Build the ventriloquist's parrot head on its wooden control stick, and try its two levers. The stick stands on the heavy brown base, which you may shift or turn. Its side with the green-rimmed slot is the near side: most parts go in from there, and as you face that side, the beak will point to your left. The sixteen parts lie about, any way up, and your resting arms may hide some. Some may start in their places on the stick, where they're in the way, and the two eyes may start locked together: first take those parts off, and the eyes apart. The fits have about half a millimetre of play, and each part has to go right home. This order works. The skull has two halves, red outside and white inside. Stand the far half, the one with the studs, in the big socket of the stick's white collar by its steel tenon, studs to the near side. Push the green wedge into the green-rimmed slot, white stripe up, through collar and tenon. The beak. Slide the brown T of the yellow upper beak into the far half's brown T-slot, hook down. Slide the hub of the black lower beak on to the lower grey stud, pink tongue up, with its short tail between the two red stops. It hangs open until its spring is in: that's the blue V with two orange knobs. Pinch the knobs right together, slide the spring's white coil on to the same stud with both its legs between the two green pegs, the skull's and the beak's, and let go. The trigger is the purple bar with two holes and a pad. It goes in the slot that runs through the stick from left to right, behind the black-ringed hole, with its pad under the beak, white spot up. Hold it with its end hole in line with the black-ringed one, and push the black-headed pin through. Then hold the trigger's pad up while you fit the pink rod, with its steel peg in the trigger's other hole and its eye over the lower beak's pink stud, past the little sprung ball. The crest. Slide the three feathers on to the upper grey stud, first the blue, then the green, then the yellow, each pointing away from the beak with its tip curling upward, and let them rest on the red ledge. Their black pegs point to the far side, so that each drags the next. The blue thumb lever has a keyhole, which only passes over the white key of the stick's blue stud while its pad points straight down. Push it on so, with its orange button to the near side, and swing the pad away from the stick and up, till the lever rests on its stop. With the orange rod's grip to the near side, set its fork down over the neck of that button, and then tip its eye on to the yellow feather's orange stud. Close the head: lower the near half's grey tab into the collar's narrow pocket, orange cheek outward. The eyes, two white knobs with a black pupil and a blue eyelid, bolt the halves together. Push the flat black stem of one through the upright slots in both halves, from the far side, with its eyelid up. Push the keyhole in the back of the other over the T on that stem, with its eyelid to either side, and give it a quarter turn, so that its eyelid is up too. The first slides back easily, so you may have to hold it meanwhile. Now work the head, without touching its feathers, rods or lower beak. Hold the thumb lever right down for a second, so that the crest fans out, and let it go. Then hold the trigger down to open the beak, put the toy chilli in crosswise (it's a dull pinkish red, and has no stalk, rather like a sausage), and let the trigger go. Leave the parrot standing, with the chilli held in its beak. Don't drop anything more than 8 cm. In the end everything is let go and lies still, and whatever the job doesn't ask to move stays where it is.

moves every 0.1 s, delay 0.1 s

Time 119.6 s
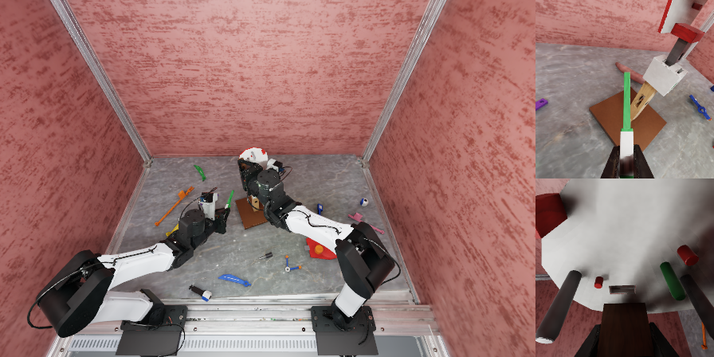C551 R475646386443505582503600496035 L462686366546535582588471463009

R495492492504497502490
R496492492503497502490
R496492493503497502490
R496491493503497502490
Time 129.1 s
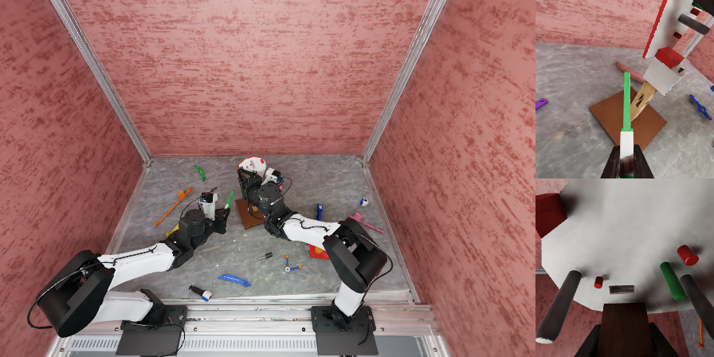C551 R474655383440499580499600501034 L462686366546535582588471463009

R500503501
R499504501
R499503501
R499503501
R500500500
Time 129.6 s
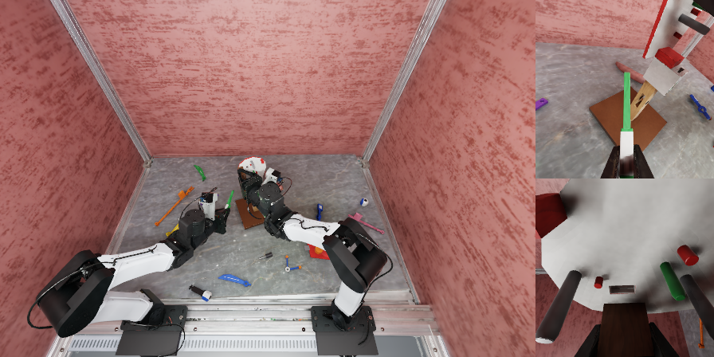C551 R474655383440498580499600501034 L462686366546535582588471463009

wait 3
R502500501499500501490
R503500502498499502490
R501501503497500501490
R499502504497500499490
R497503502498500498490
R496504501499500497490
R498504499500500498490
R500505497502500499490
R503504499501500501490
R505503500499500503490
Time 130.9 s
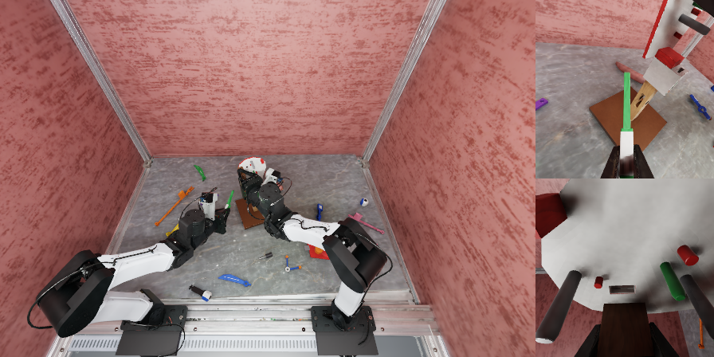C551 R474655383441498580499600502035 L462686366546535582588471463009

R504503501
R502504502498500501490
R499504502498500499490
R500504502
R500504503
R500504503
R500504503
R500504502
R500504503
R500504502
R501504502
R500504502
R500504502
R499504501
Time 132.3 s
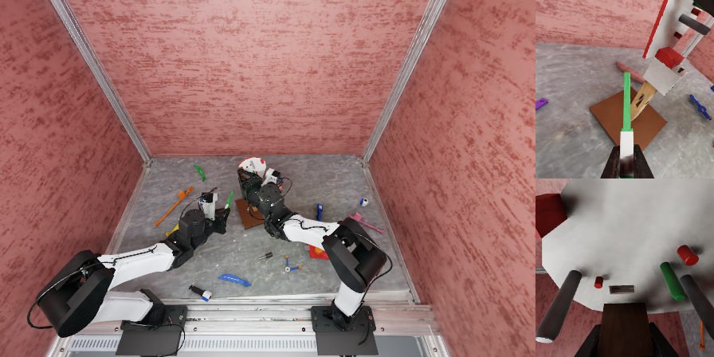C551 R474655383441497580498600502035 L462686366546535582588471463009

R499502501499500500514
R500501500499500500509
R500501500499500500508
R501497500
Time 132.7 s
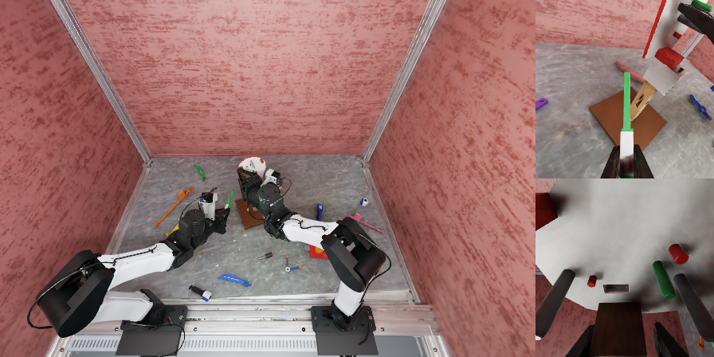C551 R473656383441498580498600501044 L462686366546535582588471463009

R507495490
R514493482502500500500
R518485476503500500500 L494505500498497503492
R521477473504499500500 L488511500496494506492
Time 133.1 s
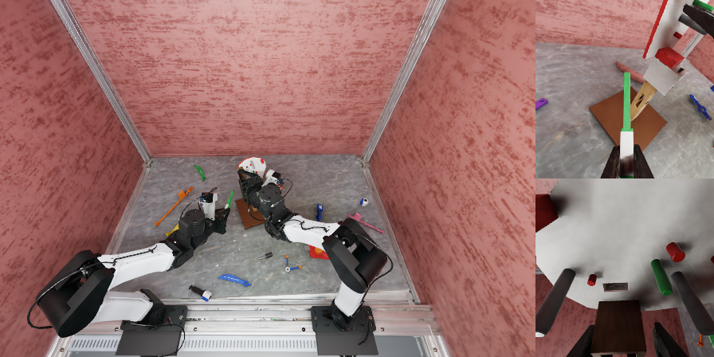C551 R474656383440498580498600501043 L462686366546535582588471463009

R516463477507499501500 L484515501495492507492
R512453480510498501500 L483515501495491508492
R508451484511498502500 L485513501496492507492
R506449485512498502500 L488509496496491508492
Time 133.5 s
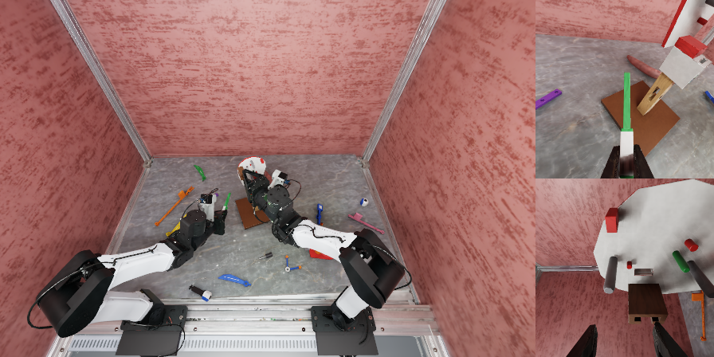C551 R479648377440495580497600504043 L458690366538542583592475470009

R505446487513498502500 L491506492496490510492
R505440487514497502500 L493504489495488511492
R505450488512498502500 L492497495497490508492
R506449488512498502500 L490493497498488507492
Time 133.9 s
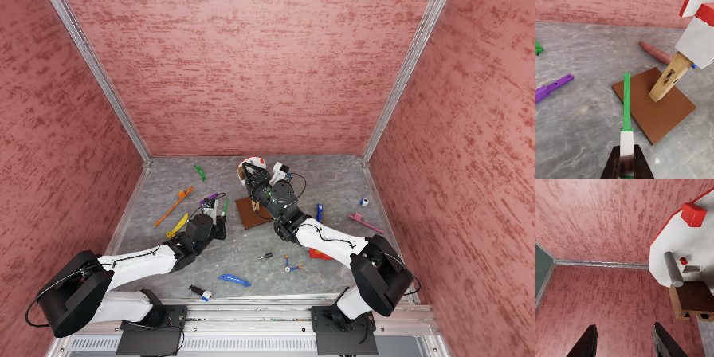C551 R480636375439487578494599512043 L457695362528550582596483477009

R506449488512498502500 L489494495498487509492
R507443488513498502500 L490496492497486510492
R507450487512498502500 L492495494498489508492
R509448487513499503500 L497494493498489508492
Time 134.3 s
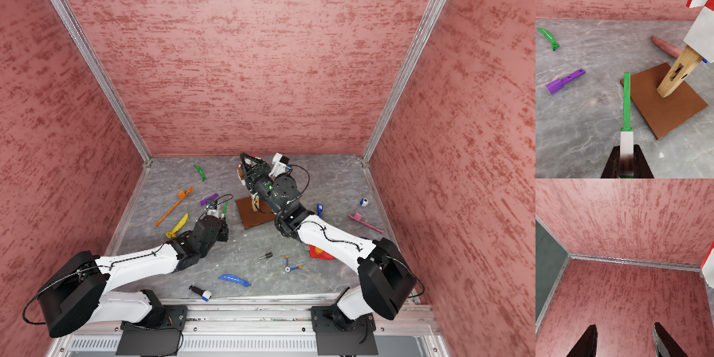C551 R479625374438479575491598520043 L457694360517554582599491486009

R510448488513499502500 L505493490496489508492
R510442488514499502500 L515490486495490508492
R511451489512500502500 L508493490496491507492
R511451487512500502500 L507494494497491502492
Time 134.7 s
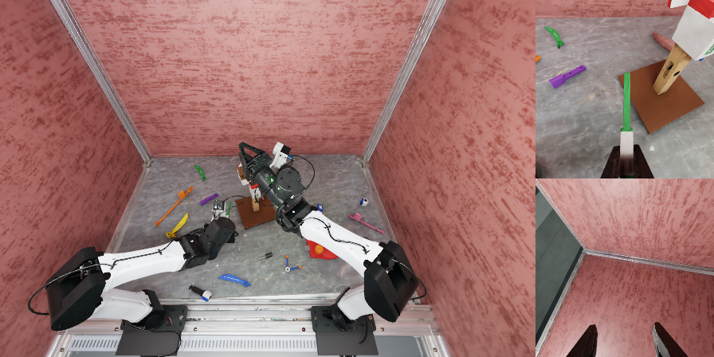C551 R479615373437472573489596527043 L461692357511557582599495490009

R512451486512500502500 L510495498498492498492
R513443486513500503500 L521490501499494494492
R512452487512500502500 L518489501500495494492
R513453485512500502500 L519488502500496493492
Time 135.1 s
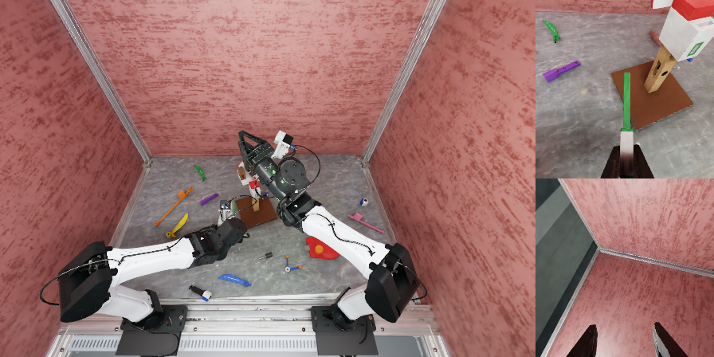C551 R480603371438464569486593535043 L467690355508559580600493495009

R514455483512500501500 L521488502500495492492
R516447481513500501500 L529486503500496491492
R519442477515501501500 L529489500497492495492
R521443474516501501500 L524494498495488501492
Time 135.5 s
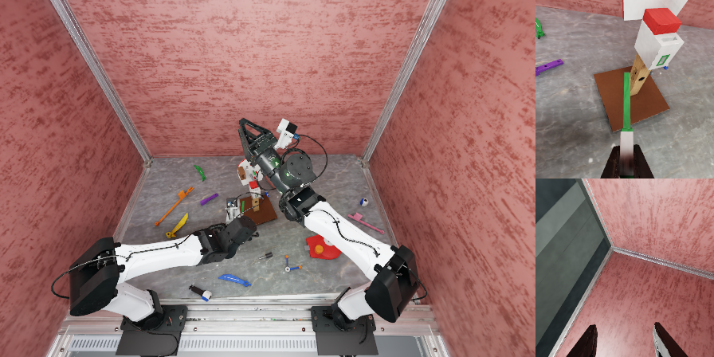C551 R482589369438455565483588544043 L478686355513558580598483497009

R522446472516502501500 L519499496492485506492
R519460477512501500500 L504504496494487507492
R519460475512502500500 L489506494494489511492
R521459473512502499500 L478507493494490514492
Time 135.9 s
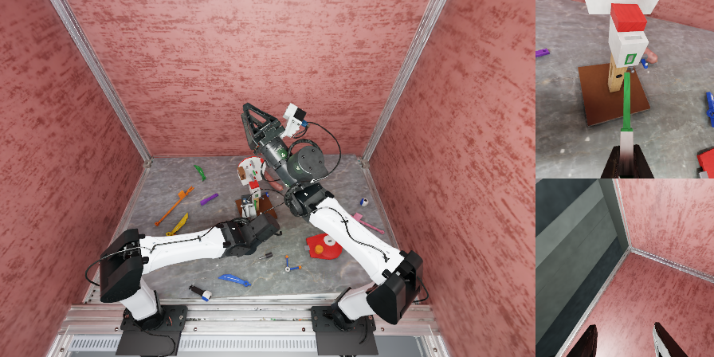C551 R486576365440447560481582554043 L488685355507563577598482506009

R523453470514502500500 L480504493494491515492
R521461473512502500500 L484503495496494513492
R522461471513502500500 L483504493496494514492
R522462470513502499500 L482503493495494515492
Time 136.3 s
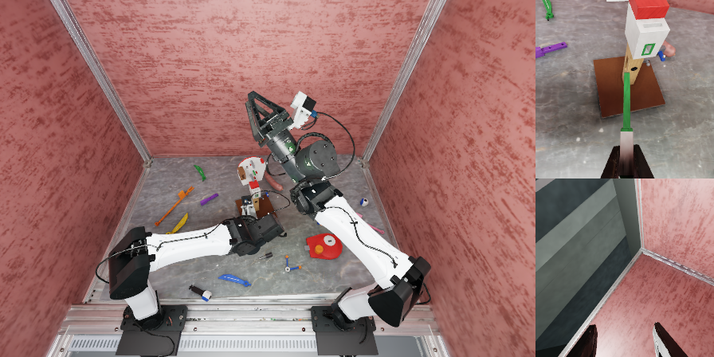C551 R489566360441441555480576561043 L485687353496568573599491513009

R524457468514503499500 L483502493495494516492
R521465472512503500500 L484501494496495514492
R523465468513503500500 L482502493496495515492
R523466467513503499500 L481502492495495516492
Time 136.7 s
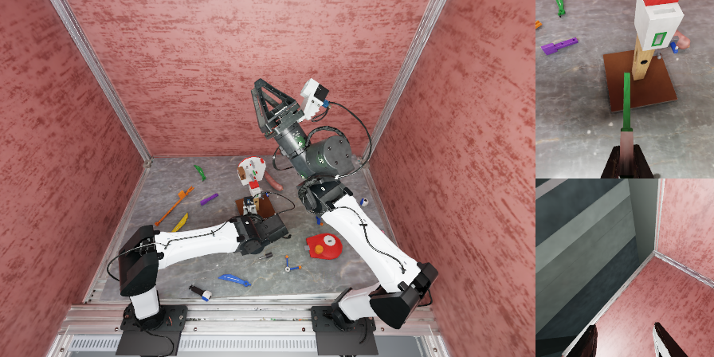C551 R493557355442436550481570568043 L484687352489571570599499517009

R526461464515504499500 L481501492494494517492
R523468468513503499500 L482500493496495514492
R524469465513503499500 L492499498498495510492
R523470464513504498500 L501498502499495505492
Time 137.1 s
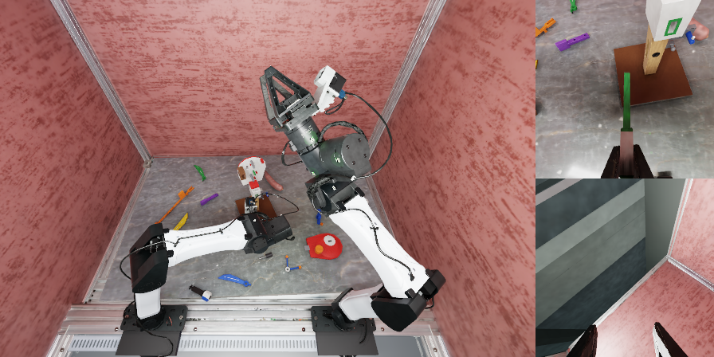C551 R498547348443430543481562577043 L482689350479573565597510521009

R524467461515504498500 L512497507501494502492
R521474467512504498500 L506498505500495502492
R522475465512504498500 L506498504500495502492
R521476464513505498500 L507499504500494502492
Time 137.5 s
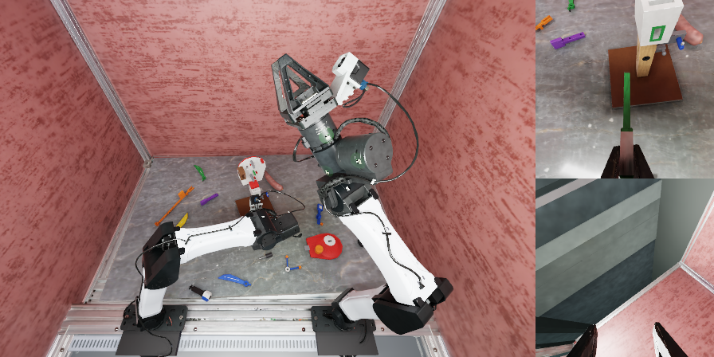C551 R504539340444425536483552584043 L488688352478573565597507525009

R523473460514505498500 L513499506500493500492
R519480467512505498500 L507501504499495502492
R521480464512505498500 L505502508499495502492
R521481462513506497500 L506502513499494501492
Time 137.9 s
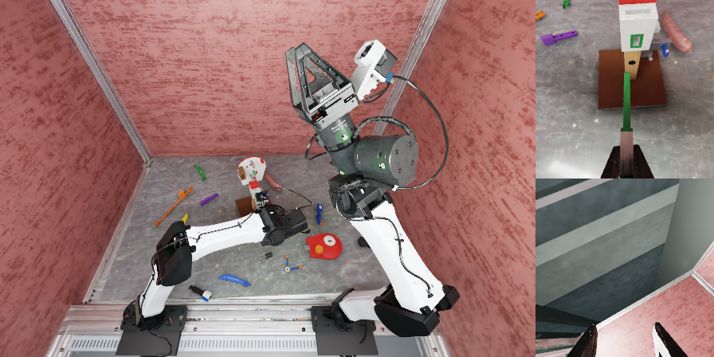C551 R508532332445421528485542590043 L494688355479573565596502530009

R523478458515507497500 L512502520499493500492
R524478453517507496500 L505504515498494501492
R524479451518508496500 L493505508497496504492
R521483453517508496500 L486504500496497506492
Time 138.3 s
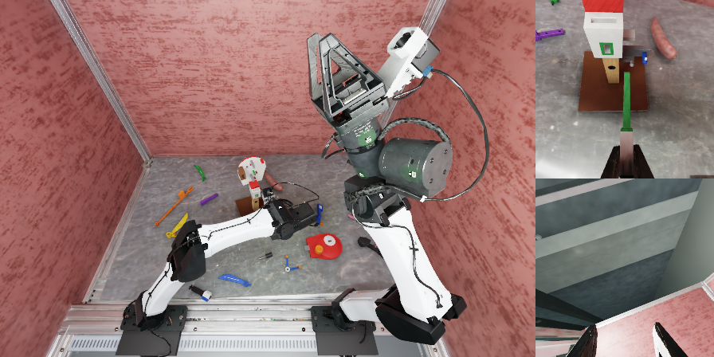C551 R514524322446418518490528596043 L501688360480573566594496533009

R513491467512506496500 L487503498497498506492
R510495474510506496500 L488502499497498505492
R508497478509506496500 L489502499498498505492
R506498483507505497500 L491502500498499504492
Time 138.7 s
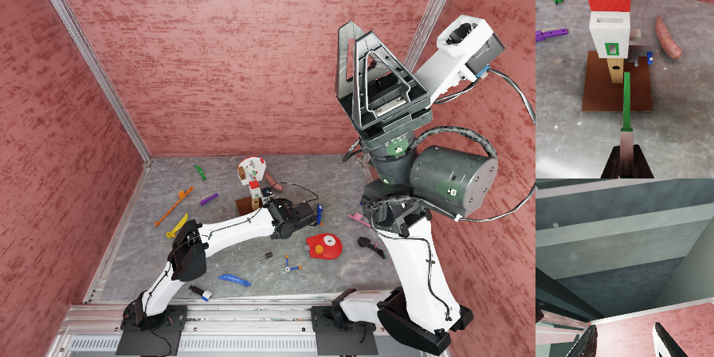C551 R519520311446417509494514599043 L500688360479573565594497534009

R507497481507505497500 L493502500498499503492
R508497481507505498500 L496502501
R509497481507505498500 L499502500
R508498482506504498500
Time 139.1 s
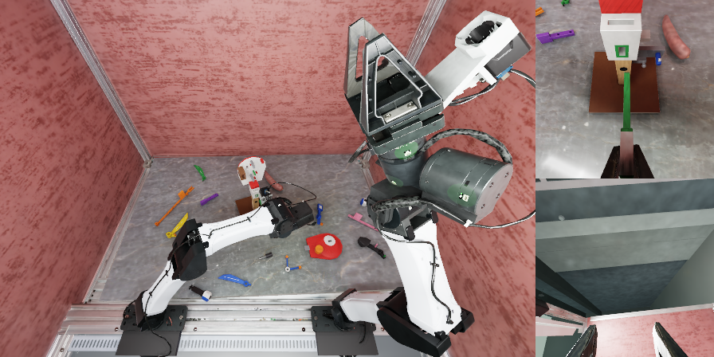C551 R520519307444417505498507600043 L497688360475574563594501535009

R507498483506504498500
R506499483506504498500
R506499483506505498500
R506500484506505498500
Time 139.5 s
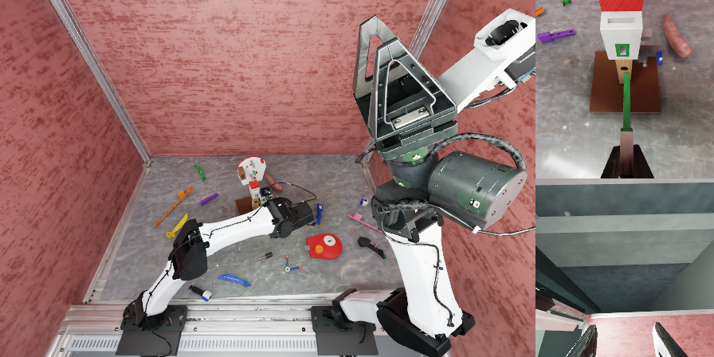C551 R522518304443418500501500600043 L497689360475574563593502535009

R506500486505505498500
R505500489503504498500
R504501492502503499500
R503501494
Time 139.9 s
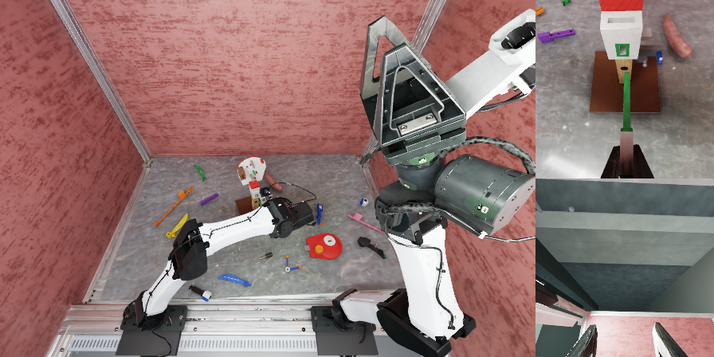C551 R522517301443418498503495600043 L497689360475574563593502535009

R502502496
R502502497
R502502498
R500502501
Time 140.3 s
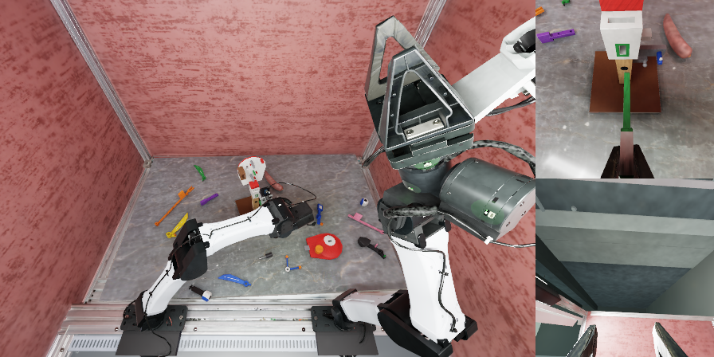C551 R523517300443418497504493600043 L497689360475574563593502535009

R497502506497500498500
R496502508497500498500
R498502505
R498501503
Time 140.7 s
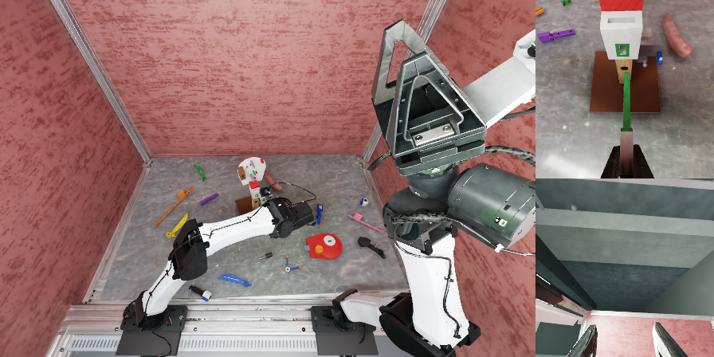C551 R524517298442418497505493600043 L497689360475574563593502535009

hold
hold
hold
R502499493504501500500
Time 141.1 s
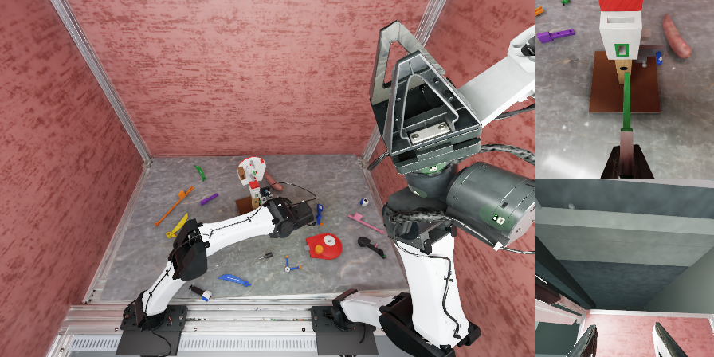C551 R524518299442419499506494600043 L497688360475574563593501535009

R503499486508503499500
R501501482515507497500
R500504478520510495500
R494510487522513493500
R487516499521513491500
